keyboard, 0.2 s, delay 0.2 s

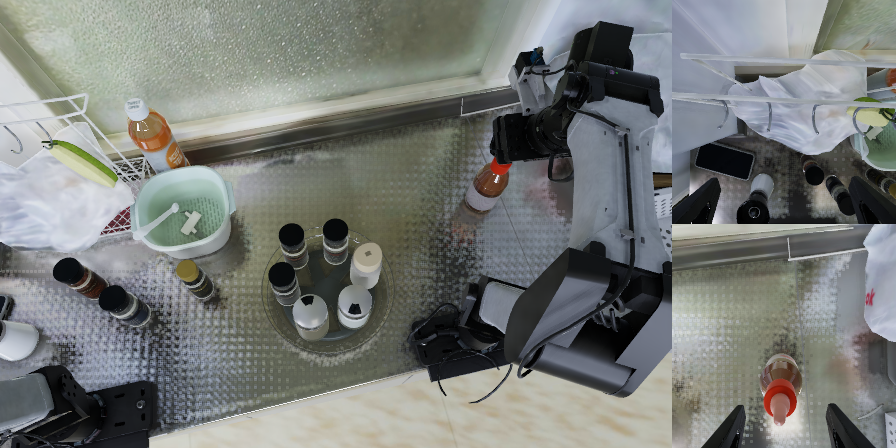R 277 568 411, -5 90 43, 99 -1 12, 59. L -488 443 291, -11 89 44, 98 1 21, 94. Camera 742, 0 90 44, 100 0 0

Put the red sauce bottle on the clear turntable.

R> a2 f11 s4 k1 x1
